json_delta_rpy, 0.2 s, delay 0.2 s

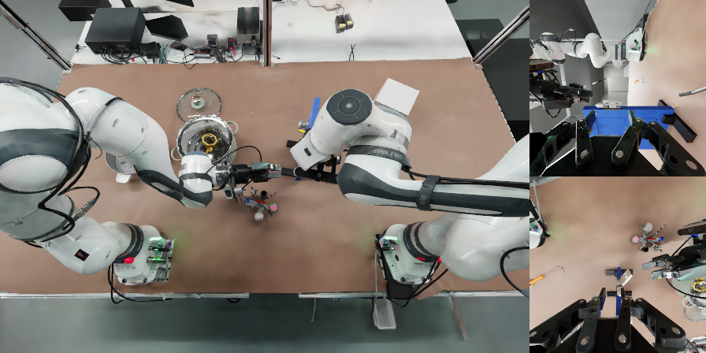R 233 -129 297, 14 -3 -99, 19 98 0, 30. L 239 -26 205, 7 -100 -1, -1 1 -100, 68. Camera -51 22 935, 35 1 -94, 0 -100 -1

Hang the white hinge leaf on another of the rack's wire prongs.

{"right": {"position": {"x": 4.5, "y": 1.9, "z": -5.5}}}
